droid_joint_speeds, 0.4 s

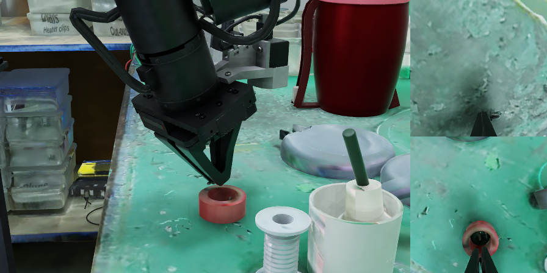R joints 3 116 83 -38 -11 -33, 448 -250 48, 29 22 -93, 61 -79 0, 5. L joints -30 130 101 -45 5 13, 425 54 27, 19 -19 -96, -70 -72 0, 0. Camera 420 -713 256, 3 94 -35, 100 -4 -1

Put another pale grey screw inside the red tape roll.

[-0.01, 0.00, 0.00, 0.01, 0.01, 0.00, 0.97, 0.00, 0.00, 0.01, 0.00, 0.00, 0.00, 1.00]
